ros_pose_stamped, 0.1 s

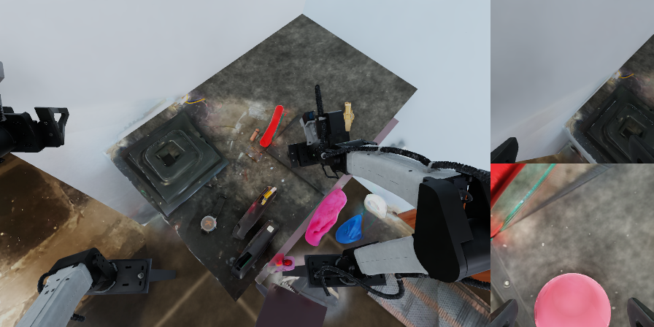R 342 -232 33, 48 12 -87, 23 -97 -1, 94. L 279 356 311, 84 0 -54, -1 -100 -1, 94. Camera 1 -2 704, 41 -6 -91, -3 -100 6
right_pose: {position: {x: 0.3423, y: -0.2325, z: 0.0328}, orientation: {x: -0.961, y: -0.109, z: -0.251, w: 0.032}}
right_gripper: {position: 0.0936}
left_pose: {position: {x: 0.2787, y: 0.3558, z: 0.3115}, orientation: {x: -0.876, y: 0.004, z: -0.481, w: 0.002}}
left_gripper: {position: 0.0940}

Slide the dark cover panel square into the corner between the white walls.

right_pose: {position: {x: 0.3354, y: -0.2304, z: 0.0656}, orientation: {x: -0.962, y: -0.110, z: -0.247, w: 0.032}}
right_gripper: {position: 0.0940}
left_pose: {position: {x: 0.2787, y: 0.3558, z: 0.3115}, orientation: {x: -0.876, y: 0.004, z: -0.482, w: 0.002}}
